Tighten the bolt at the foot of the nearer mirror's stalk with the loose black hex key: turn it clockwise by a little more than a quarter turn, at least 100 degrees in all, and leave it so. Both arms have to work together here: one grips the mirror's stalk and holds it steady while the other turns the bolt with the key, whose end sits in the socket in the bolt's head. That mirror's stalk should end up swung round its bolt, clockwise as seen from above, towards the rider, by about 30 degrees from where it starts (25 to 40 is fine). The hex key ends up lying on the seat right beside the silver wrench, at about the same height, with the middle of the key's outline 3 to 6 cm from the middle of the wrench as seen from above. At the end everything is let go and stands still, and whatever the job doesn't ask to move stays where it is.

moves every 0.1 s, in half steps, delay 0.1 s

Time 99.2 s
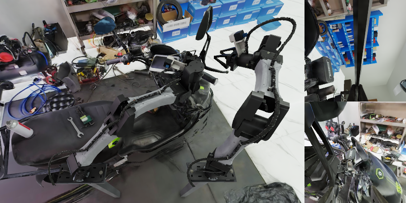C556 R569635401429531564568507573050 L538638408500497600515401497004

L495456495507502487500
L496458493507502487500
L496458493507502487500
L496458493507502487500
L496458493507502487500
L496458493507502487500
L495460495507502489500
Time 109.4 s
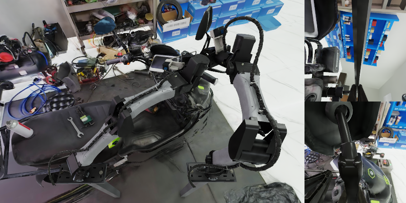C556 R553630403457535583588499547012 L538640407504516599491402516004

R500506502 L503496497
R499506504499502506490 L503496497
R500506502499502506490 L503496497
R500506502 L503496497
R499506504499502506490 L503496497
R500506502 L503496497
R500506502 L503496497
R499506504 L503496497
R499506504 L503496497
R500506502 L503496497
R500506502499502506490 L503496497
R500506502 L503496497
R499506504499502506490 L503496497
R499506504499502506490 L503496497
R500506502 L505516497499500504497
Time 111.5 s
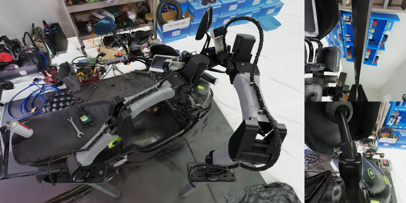C556 R553630403457535583588498547012 L538641407505516599491402516004

R500506502497502505490 L503566505489502518497
R500506502 L506564501489502518497
R500506502499502506490 L509560498489504518497
R500506502499502506490 L507538498493502513497
R499506504499502506490 L505516497497502505497
R499506504499502506490 L500500498500500500497
R500506502499502506490 L499486498503500497497
R500506502497502505490 L499488498
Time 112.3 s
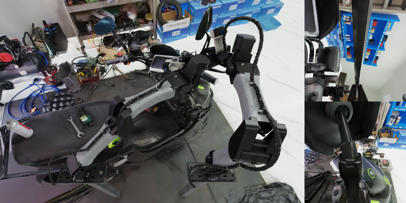C556 R553630403457535583588498547012 L538641407504516599490402516004

R500506502497502505490 L499488498
R499506504497502505490 L499488498
R500506502 L499488498
R500506502499502506490 L499488498
R500506502 L499488498
R500506502497502505490 L498488500
R500506502497502505490 L499488498
R500506502499502506490 L498488500
R500506502499502506490 L499488498
R500506502497502505490 L499488498
R500506502497502505490 L498488500
R500506502497502505490 L498488500
R500506502499502506490 L498488500
R500506502499502506490 L498488500
R500506502 L498488500
R500506502497502505490 L498488500
R500506502497502505490 L499488498
R500506502497502505490 L499490498
R500506502497502505490 L499490498
R500506502497502505490 L498490500
R500506502 L498490500
R500506502 L498490500
R500506502 L498490500
R500506502 L498490500
R500506502 L494496509503508505508
R500506502 L491502518504516509500
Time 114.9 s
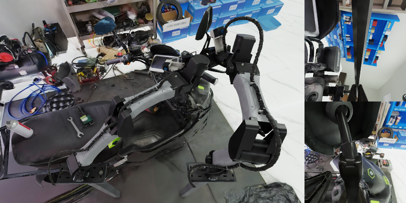C556 R553630403457535583588498547012 L538641407505516599490402516004

R500506502 L488506532504528507500
R500506502 L484510548503534503500
R500506502 L488510555504536499500
R500506502 L499512555505538497500
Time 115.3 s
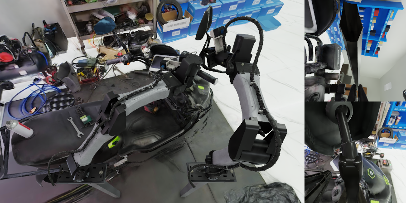C556 R553630403457535583588498547012 L538641407519516597494402517005

R500506502 L508514558505538495500
R500506502 L516514560506540491500
R500506502 L525516558507544489500
R500506502 L535516552507546489500
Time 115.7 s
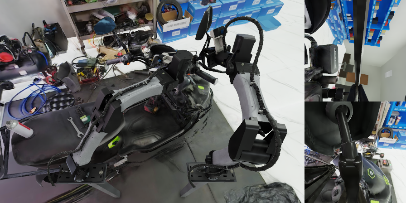C556 R553630403457535583588498547012 L537641412533516593497402518005

R500506502 L545514542505548487500
R500506502 L552512538508548485500
R500506502 L558510533508550483500
R500506502 L566508527509554482500
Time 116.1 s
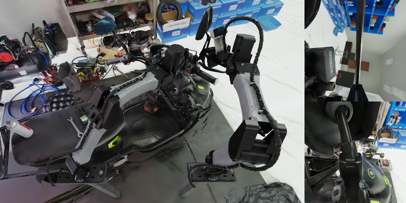C556 R553630403457535583588498547012 L539641417549516586499402519004

R500506502 L568504515509560482500
R500506502 L566502506509564482500
R500506502 L554502505511568482508
R500506502 L547500503511574482500
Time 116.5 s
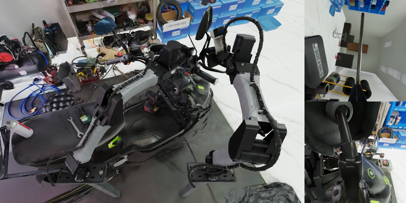C556 R553630403457535583588498547012 L547641419570512571497402519002

R500506502 L537500499513564483500
R500506502 L526498496513552483508
R500506502 L516500494510534486500
R500506502 L511498497509524488500
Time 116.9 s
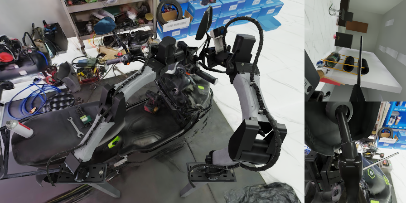C556 R553630403457535583588498547012 L551642419586506550496402518000

R500506502 L511498499509516490500
R500506502 L510498500509512490500
R500506502 L508500500507512489500
R500506502 L508500500506510491500
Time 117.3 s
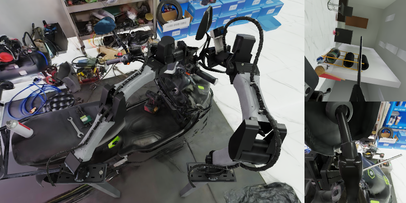C556 R553630403457535583588498547012 L551642419588505547496402518000

R500506502 L508500500506510491500
R500506502 L508500502506510491500
R500506502 L508498500506510491500
R500506502 L508500500506510491500
R500506502 L508500500506510491500
R500506502 L508500500506510491500
R500506502 L508500500506510491500
R500506502 L508500500506510491500
R500506502 L508498500506508491500
R500506502 L506498501506506493500
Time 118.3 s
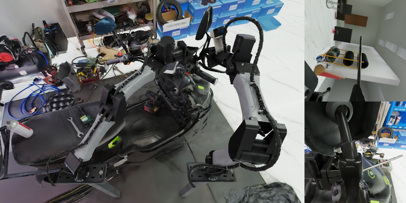C556 R553630403457535583588498547012 L552642419589503545495402517000

R500506502 L504498501503504495500
R500506502 L504500499
R500506502 L504500499
R500506502
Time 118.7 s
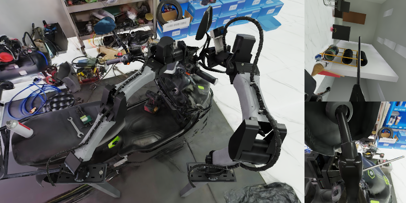C556 R553630403457535583588498547012 L552642419590501543494401516000

R500506502
R500506502
R500506502
R500506502
R500506502
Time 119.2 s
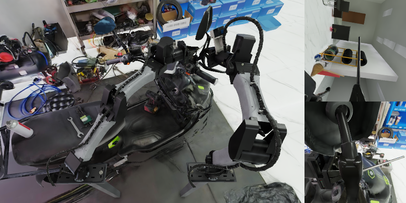C556 R553630403457535583588498547012 L552642419590500543493401515000

R500506502
R500506502
R500506502
R500506502 L502500499500500500517
R500506502 L500500498500500500517
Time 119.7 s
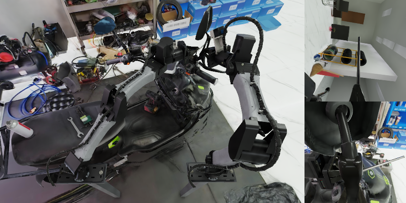C556 R553630403457535583588498547012 L552641419590499543492401515003

R500506502 L502504499498500501510
R500506502 L502516499495500505500
R500506502 L502516499495500505500
R500506502 L502516499495500505500
R500506502 L503514497497502503500
R500506502 L503514495498506501500
R500506502 L506514491500512500500
R500506502 L507512489500518498500
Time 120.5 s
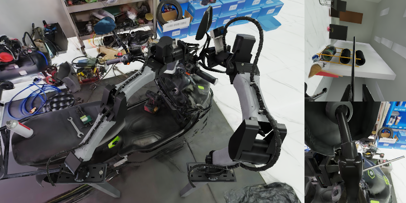C556 R553630403457535583588498547012 L552640419591497542491401513016

R500506502 L507512487501520496500
R500506502 L506510485501520496500
R500506502 L506510485500516498500
R500506502 L506510485500514500500
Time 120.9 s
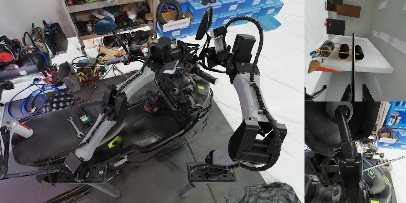C556 R553630403457535583588498547012 L552640419593493536488401511016

R500506502 L507510487498510501500
R500506502 L507510489497508503500
R500506502 L507508489497508503500
R500506502 L505508489495506503500
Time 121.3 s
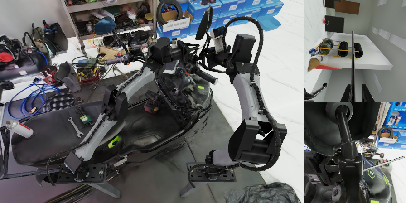C556 R553630403457535583588498547012 L552640419594492533487401510016

R500506502 L505510489495506503500
R500506502 L505510489495504503500
R500506502 L505510489495504503500
R500506502 L507510489495504505500
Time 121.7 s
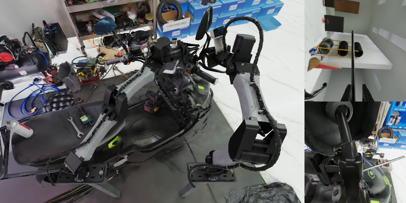C556 R553630403457535583588498547012 L552640419594491533487401510016

R500506502 L505510489495504505500
R500506502 L505510489495504505500
R500506502 L504510491495504505495
R500506502 L505510489495504505495
R500506502 L505508489495504505495
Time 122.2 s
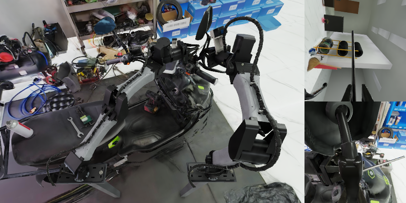C556 R553630403457535583588498547012 L552640419594491532487401510013

R500506502 L504506491495504503500
R500506502 L504506491497504503500
R500506502 L504504491497504503500
R500506502 L504504491497504503500
R500506502 L504504491
R500506502 L504504491497504503495
R500506502 L504504491497504503495
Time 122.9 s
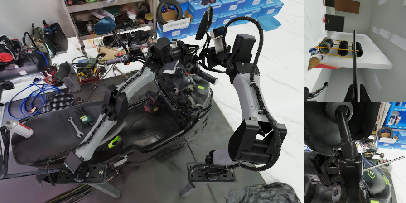C556 R553630403457535583588498547012 L552641419594492532488401511008

R500506502 L504500491498502501495
R500506502 L504500491
R500506502 L504500491
R500506502 L504500491
R500506502 L504500491498502501507
R500506502 L504500491
R500506502 L504500491
R500506502 L504500493
R500506502 L504500491
R500506502 L504500491
R500506502 L504500491
R500506502 L504500493
R500506502 L504500491
R500506502 L504500491
R500506502 L502500492497498503500
R500506502 L502502492497492505500
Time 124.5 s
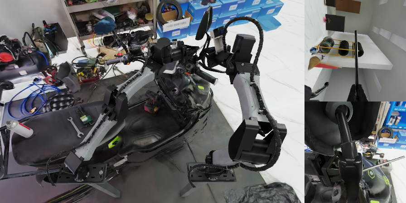C556 R553630403457535583588498547012 L552641419594492532488401512004

R500506502 L500502494494486507500
R500506502 L497504495491478510500
R500506502 L497506497490472514500
R500506502 L495508497490468516500
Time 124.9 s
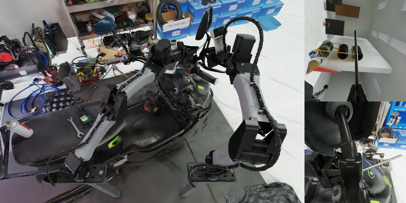C556 R553630403457535583588498547012 L552641419592493539487402512004

R500506502 L495508497490468516500
R500506502 L495508497490470516500
R500506502 L495508495490474516500
R500506502 L498508493493480513500
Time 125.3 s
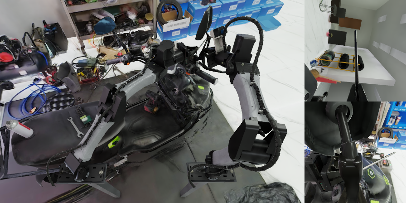C556 R553630403457535583588498547012 L551642419586497550489402514004

R500506502 L498508493495486511500
R500506502 L498506491496490509500
R500506502 L500506492498492510500
R500506502 L500506492498494510500
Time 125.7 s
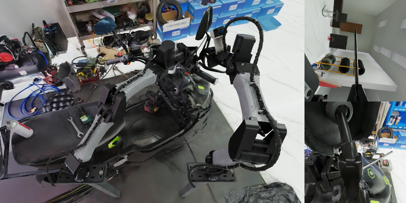C556 R553630403457535583588498547012 L551642420584499554490402514004

R500506502 L500506492498494510500
R500506502 L500506492498494510500
R500506502 L500506492498494510500
R500506502 L500502494501498504514
R500506502 L500498498504500499508
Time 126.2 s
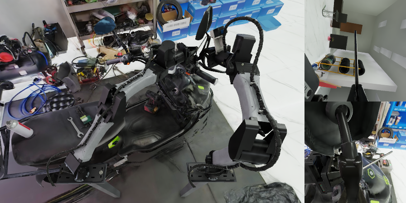C556 R553630403457535583588498547012 L551642420584499554490402514006

R500506502 L500498498504500499510
R500506502
R500506502 L500504498
R500506502 L500508498
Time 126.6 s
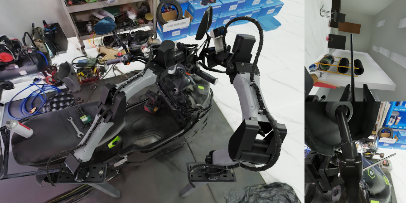C556 R553630403457535583588498547012 L551640420584497554488402513018

R500506502 L500508498
R500506502 L500508498
R500506502 L502508499501504502500
R500506502 L502508499501510502500
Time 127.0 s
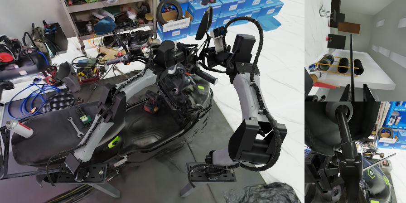C556 R553630403457535583588498547012 L551640420584496554488402512018

R500506502 L505508497502518500500
R500506502 L507508496504526501500
R500506502 L510508494504530499500
R500506502 L508508492502532499500
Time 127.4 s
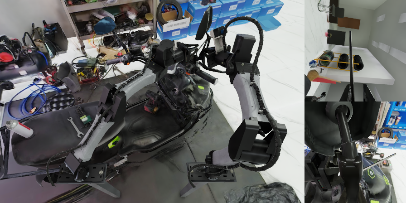C556 R553630403457535583588498547012 L551640419588495548488401512018

R500506502 L508508492502528500500
R500506502 L507508489500526502500
R500506502 L504508491498518501495
R500506502 L504508493495510503495
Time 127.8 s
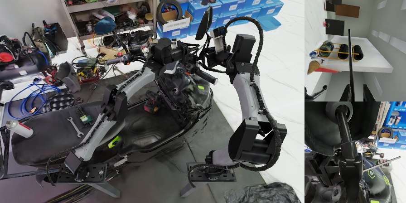C556 R553630403457535583588498547012 L552640419593492536488401510017

R500506502 L501508494495506503493
R500506502 L501504494496506501494
R500506502 L501504494496504501495
R500506502 L501500496498504500495
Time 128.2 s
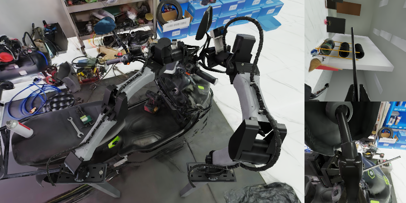C556 R553630403457535583588498547012 L553641418594494534489401511007

R500506502 L501498496498504500495
R500506502 L501496496
R500506502 L501496496
R500506502 L501496496
R500506502 L501496496498504500506
R500506502 L501496496
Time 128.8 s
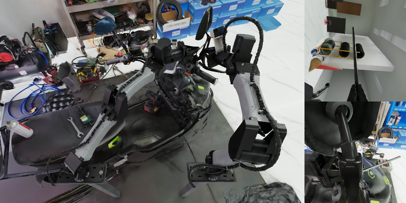C556 R553630403457535583588498547012 L553641418594494534489401512004

R500506502 L501496496
R500506502 L501496496
R500506502 L501496496
R500506502 L501496496
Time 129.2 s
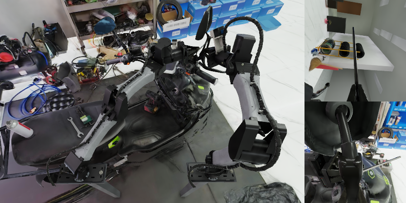C556 R553630403457535583588498547012 L553641418594494534489401512004

R500506502 L501496496
R500506502 L501496496
R500506502 L501496496
R500506502 L499498498498498500500
R500506502 L499498498498496501500
R500506502 L496500499497486503500
R500506502 L496502501497478505500
R500506502 L491504502494466509500
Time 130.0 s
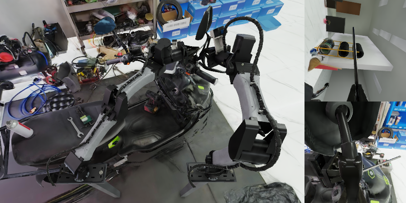C556 R553630403457535583588498547012 L552641418593493535488401512004

R500506502 L491506504493458511500
R500506502 L489506503492452515500
R500506502 L487508503492448515500
R500506502 L485508502492444517500
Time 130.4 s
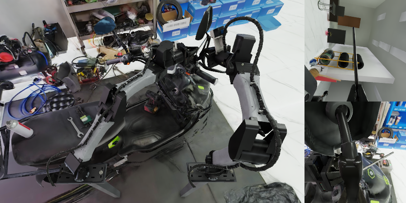C556 R553630403457535583588498547012 L551642419587496550488401512004

R500506502 L485508502492442517500
R500506502 L484508500494446515500
R500506502 L484508500495448513500
R500506502 L486506499497456512500
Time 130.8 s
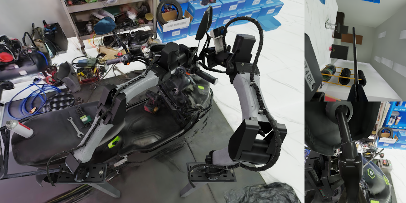C556 R553630403457535583588498547012 L550642420574503567491401514004

R500506502 L486506497498462510500
R500506502 L491504496500474510500
R500506502 L493504496500482508500
R500506502 L495504495500488508500
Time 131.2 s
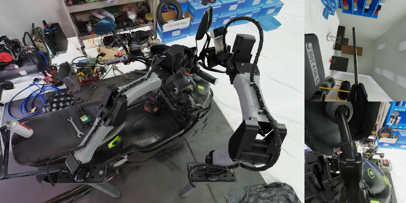C556 R553630403457535583588498547012 L549642420563505577491401514004

R500506502 L495504495500490508500
R500506502 L497504495500492508500
R500506502 L497504495500492508500
R500506502 L497504495500494506500
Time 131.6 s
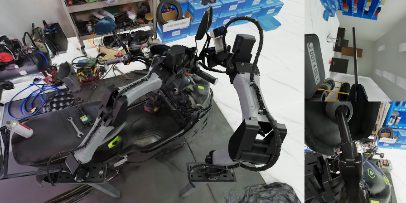C556 R553630403457535583588498547012 L549642420562505578491401513004

R500506502 L497504495500494506500
R500506502 L497504495500494506500
R500506502 L499502498499496504514
R500506502 L498498500500500500508
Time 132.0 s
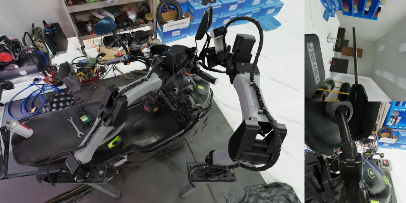C556 R553630403457535583588498547012 L549642420562505578491401513006

R500506502 L498500500500500502510
R500506502 L500508498
R500506502 L500508498
R500506502 L500510498
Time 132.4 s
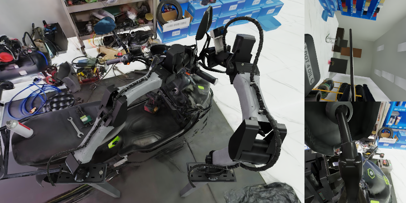C556 R553630403457535583588498547012 L549641420562504578490401513017

R500506502 L500510498
R500506502 L500510498
R500506502 L500510498500508502500
R500506502 L502510499500512502500
R500506502 L505510497500524500500
R500506502 L505510497502532499500
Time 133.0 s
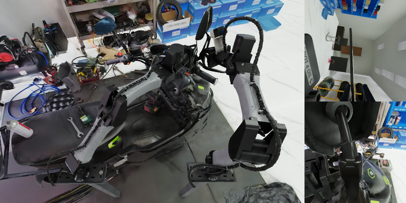C556 R553630403457535583588498547012 L549641420564504576490401513018

R500506502 L507510496503540497500
R500506502 L510510494505544497500
R500506502 L510508494505546495500
R500506502 L512508495505544495500
